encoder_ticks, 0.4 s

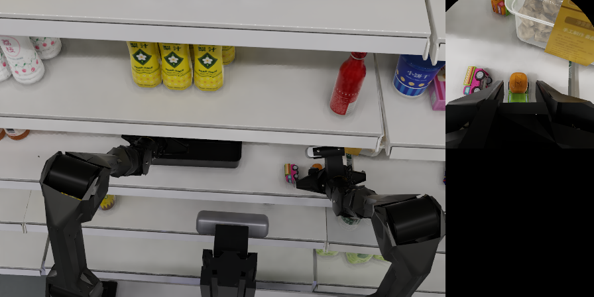R joints 18 99 -29 15 -18 -9, 343 -205 61, 66 13 -74, 19 -98 0, 37. L joints -17 109 -44 -13 -17 8, 417 182 69, 71 -15 -69, 20 98 0, 25. Camera -255 -9 1248, 48 3 -88, 7 -100 0
2252,3176,1721,2219,1844,1941,37,1851,3287,1547,1899,1858,2136,25

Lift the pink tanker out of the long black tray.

2252,3176,1721,2219,1844,1941,35,1930,3183,1612,1859,1866,2187,19
